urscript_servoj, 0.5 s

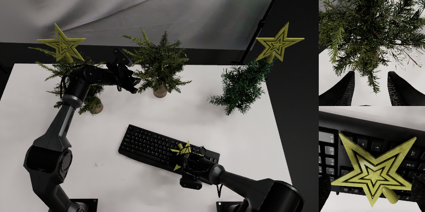R joints 52 89 -40 -22 38 -105, 202 -127 77, 26 -5 -97, 15 99 -1, 99. L joints -13 110 -102 -34 54 49, 481 96 281, 48 -55 -68, -75 -66 1, 40. Camera 1 -4 978, 45 0 -89, 1 -100 1
servoj([0.9049, 1.5593, -0.6920, -0.3817, 0.6659, -1.8328]) # right
rq_move(2) # right
servoj([-0.2185, 1.9263, -1.7807, -0.5998, 0.9441, 0.8470]) # left
rq_move(153) # left

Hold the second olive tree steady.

servoj([0.8962, 1.6271, -0.6574, -0.4338, 0.5577, -1.7617]) # right
rq_move(1) # right
servoj([-0.2573, 1.9848, -1.8019, -0.5999, 0.8762, 0.8419]) # left
